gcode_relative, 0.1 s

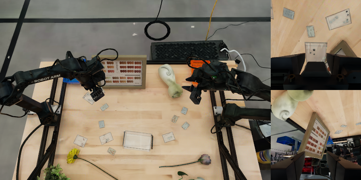R 109 -225 251, 32 67 -67, -90 43 0, 36. L 118 201 142, -3 -23 -97, 82 54 -16, 43. Camera -275 -10 1047, 40 2 -91, 1 -100 -1

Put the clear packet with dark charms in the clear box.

T1 G91 G1 X0.0 Y0.0 Z0.0 A0.0 B0.0 C0.0 S36.1
T2 G91 G1 X-4.8 Y-3.9 Z-0.2 A0.0 B0.2 C0.8 S0.0
